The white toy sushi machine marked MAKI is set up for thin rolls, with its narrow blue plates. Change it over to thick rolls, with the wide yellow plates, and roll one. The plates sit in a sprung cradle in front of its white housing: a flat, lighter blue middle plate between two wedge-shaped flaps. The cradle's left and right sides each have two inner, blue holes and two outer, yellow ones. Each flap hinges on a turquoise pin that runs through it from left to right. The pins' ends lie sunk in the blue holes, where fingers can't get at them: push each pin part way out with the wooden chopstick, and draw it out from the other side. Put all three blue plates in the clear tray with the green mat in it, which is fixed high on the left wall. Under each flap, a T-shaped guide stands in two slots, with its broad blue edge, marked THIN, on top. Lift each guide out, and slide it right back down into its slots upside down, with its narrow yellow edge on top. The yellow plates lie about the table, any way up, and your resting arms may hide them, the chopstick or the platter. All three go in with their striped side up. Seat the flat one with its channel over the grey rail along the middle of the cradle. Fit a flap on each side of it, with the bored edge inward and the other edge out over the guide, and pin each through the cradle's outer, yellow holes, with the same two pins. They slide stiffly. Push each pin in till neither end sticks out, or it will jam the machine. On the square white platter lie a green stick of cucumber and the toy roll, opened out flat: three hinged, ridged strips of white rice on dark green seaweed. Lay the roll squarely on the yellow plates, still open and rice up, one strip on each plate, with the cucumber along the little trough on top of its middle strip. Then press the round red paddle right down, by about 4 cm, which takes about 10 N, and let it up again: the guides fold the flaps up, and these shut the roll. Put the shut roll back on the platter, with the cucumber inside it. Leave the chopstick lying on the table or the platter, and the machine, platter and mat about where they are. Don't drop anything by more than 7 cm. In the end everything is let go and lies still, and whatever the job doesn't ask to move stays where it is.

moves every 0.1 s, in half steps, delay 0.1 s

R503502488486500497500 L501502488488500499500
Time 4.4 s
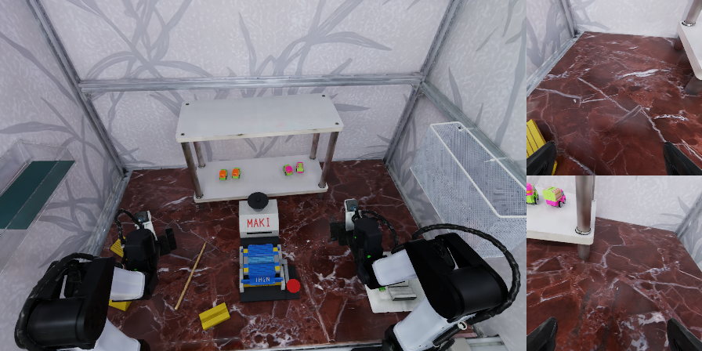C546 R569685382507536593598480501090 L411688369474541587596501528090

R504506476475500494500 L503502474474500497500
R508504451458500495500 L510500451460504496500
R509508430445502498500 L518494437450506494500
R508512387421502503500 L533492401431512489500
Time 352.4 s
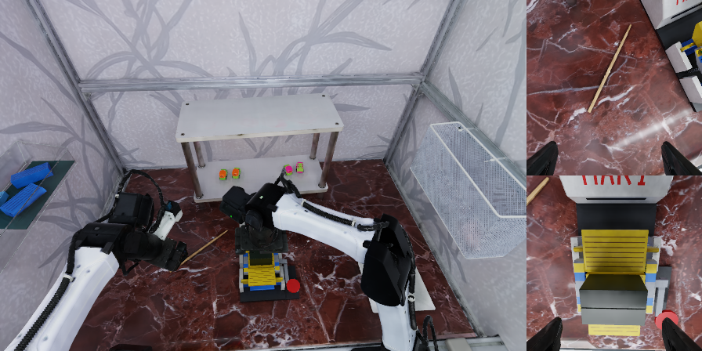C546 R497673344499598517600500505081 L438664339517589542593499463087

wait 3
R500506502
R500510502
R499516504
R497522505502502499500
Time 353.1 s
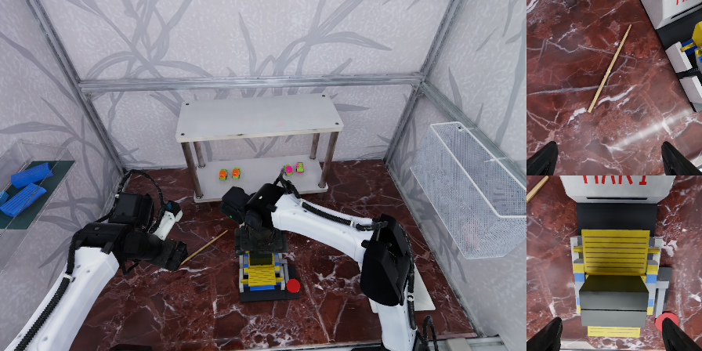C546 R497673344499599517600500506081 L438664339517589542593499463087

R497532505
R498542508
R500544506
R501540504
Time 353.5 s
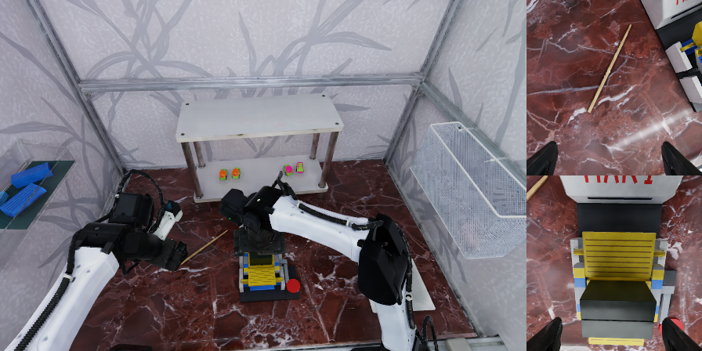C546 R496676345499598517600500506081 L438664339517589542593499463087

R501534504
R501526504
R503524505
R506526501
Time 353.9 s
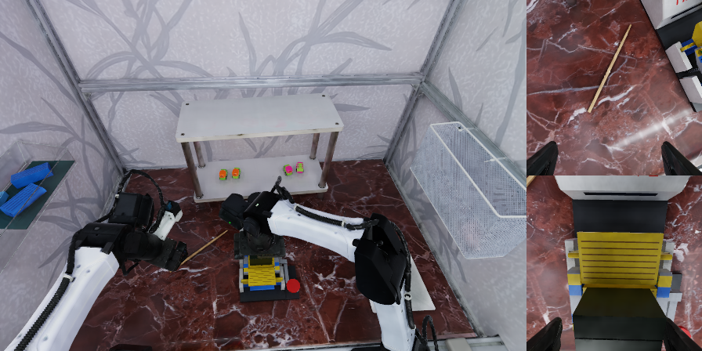C546 R496680345499599517600500506081 L438664339517589542593499463087

R508528500
R508526500
R506516501
R503510503
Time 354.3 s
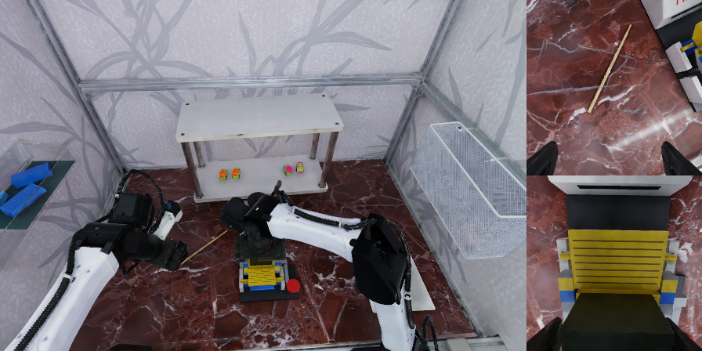C546 R496684345500599517600499506081 L438664339517589542593499463087

R505504503
R505504503
R508504502
R508504502
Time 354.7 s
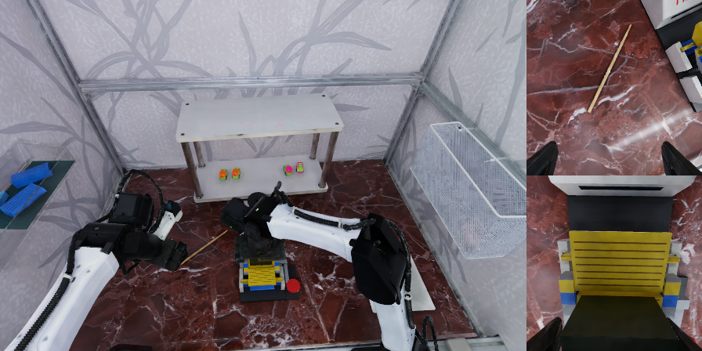C546 R496685345499599517600500506081 L438664339517589542593499463087

R506502501
R503498503
R501494504
R501494502
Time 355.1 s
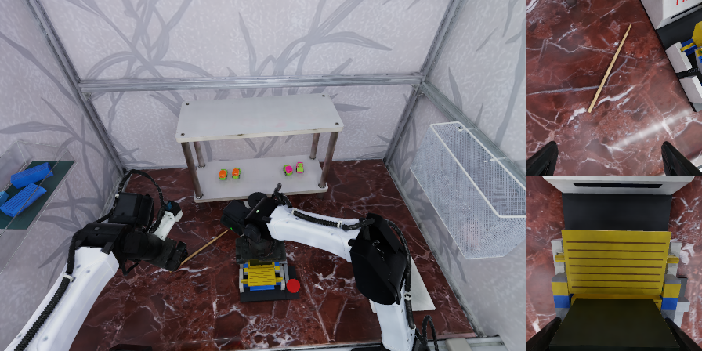C546 R497686345500598517600499506081 L438664339517589542593499463087

R501494502
R500494500
R500494500
R500494500
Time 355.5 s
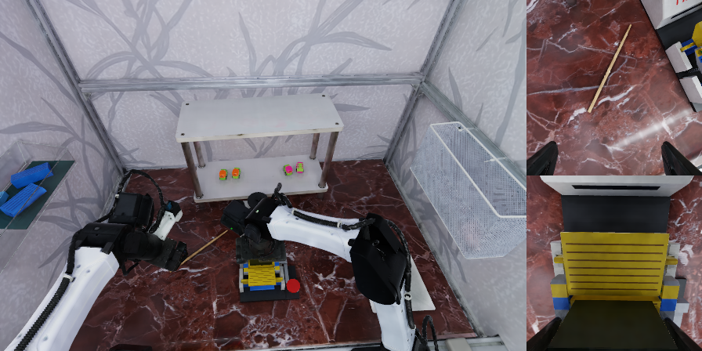C546 R497686345500598518600499505081 L438664339517589542593499463087

R500494500
R500494500
R500496500
hold
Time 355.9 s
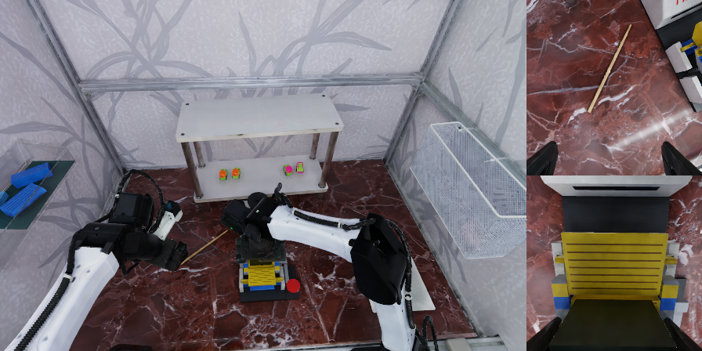C546 R497685345500598518600499505081 L438664339517589542593499463087

hold
R500500500498500500472
R500500500498500500472
R500500498498500500485
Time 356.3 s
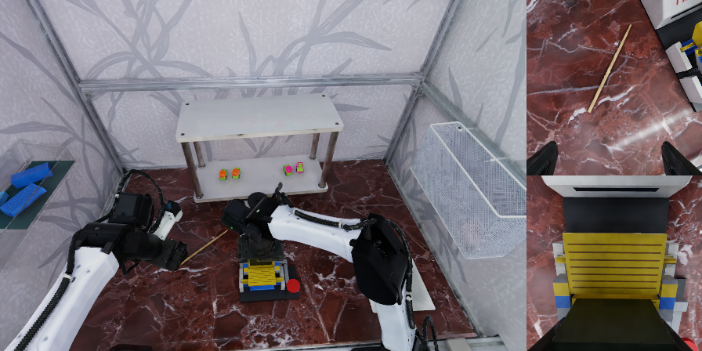C546 R497685345500598518600499505066 L438664339517589542593499463087

R499500498498500500491
R499500498498500500491
R499500498498500500491
hold
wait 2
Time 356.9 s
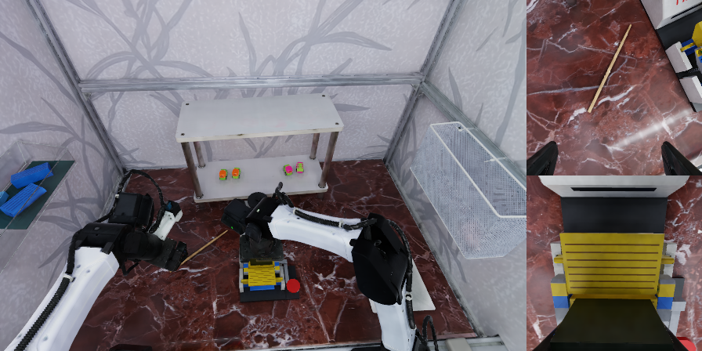C546 R497685345500598518600499505064 L438664339517589542593499463087

R496500501
R496502501
R496502501
R498504501
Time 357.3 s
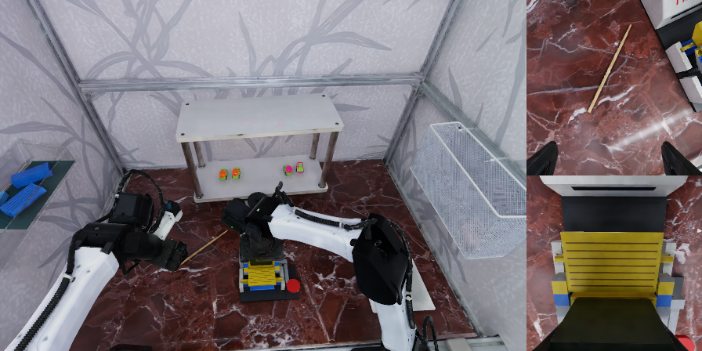C546 R497685345500598518600499505064 L438664339517589542593499463087

R498504501
R498504500
R498504501
R500504502
R500504502
R500504500
R500504500
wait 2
R505478497499500498490
R510454494497500495490
R517444496499500498490
R528446497500502500490
R560474492500508500490
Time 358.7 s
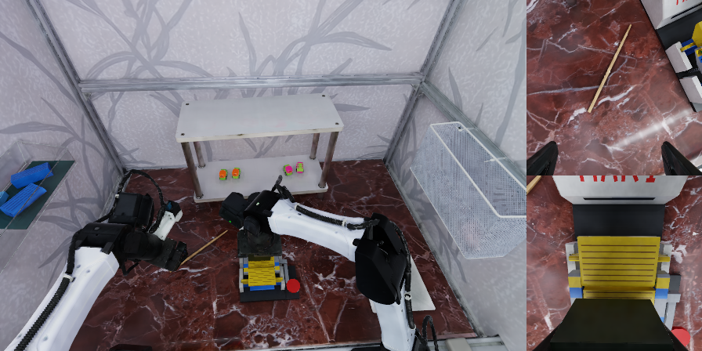C546 R496680346499598518600500504064 L438664339517589542593499463087

R582480494503512503490
R622490490505516505490
R644496493507518506490
R661506491505520505490
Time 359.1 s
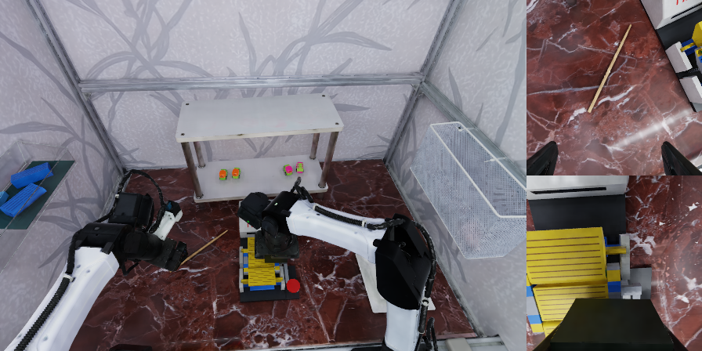C546 R512681344503599516600498497064 L438664339517589542593499463087

R663512492505516503490
R664518490505512503490
R662522487504508501490
R660522489504506501490
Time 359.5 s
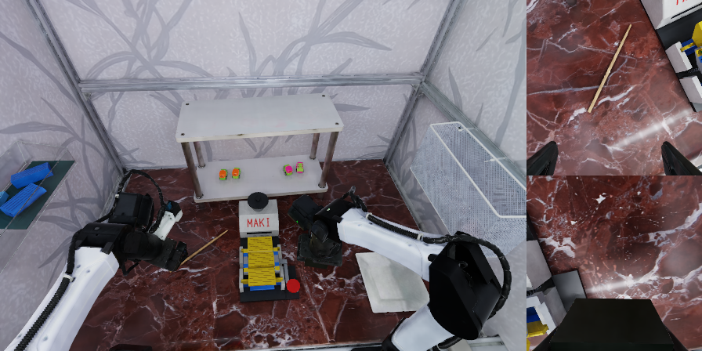C546 R541684342505599515598498481064 L438664339517589542593499463087

R658524488504504501490
R658528488504504501490
R658530488504504499490
R647528490504504499490
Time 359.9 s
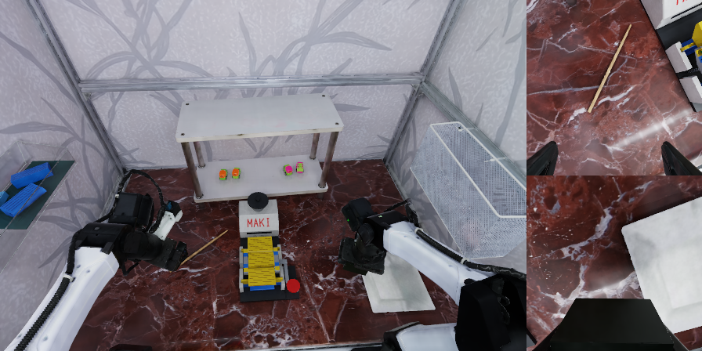C546 R570689340507599514594498467064 L438664339517589542593499463087

R636526491504502499490
R612522491504502501490
R593520491504502501490
R564520493504500501490
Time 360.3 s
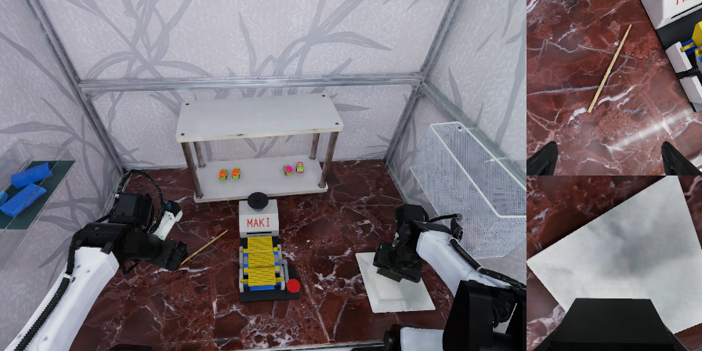C546 R594692338510599514588498453064 L438664339517589542593499463087

R543520494501500502490
R519514497
R504510499501494502490
R496506499501492502490
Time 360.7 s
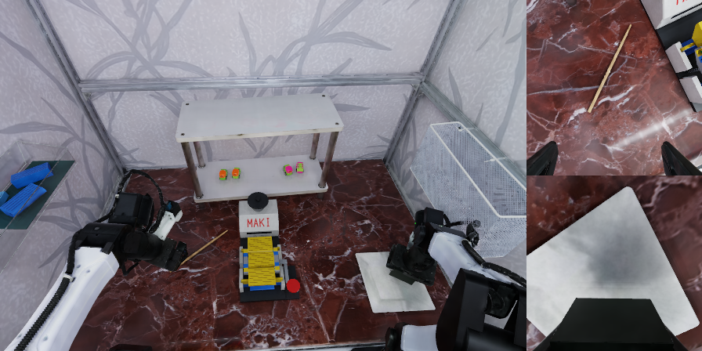C546 R602694337510599514587498450064 L438664339517589542593499463087

R497506497500492502490
R495506497500494502490
R497506495
R497504497
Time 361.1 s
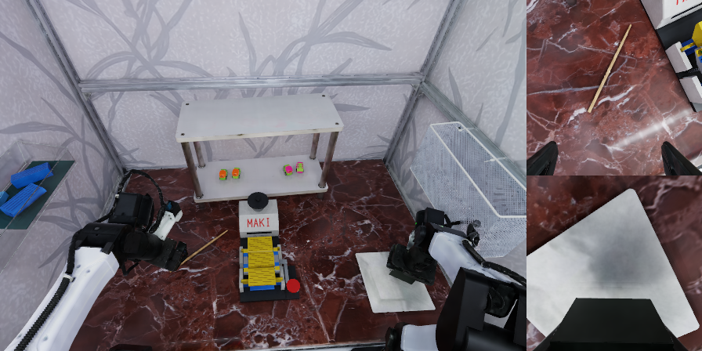C546 R602694338509599514588499452064 L438664339517589542593499463087

R497504495
hold
hold
hold
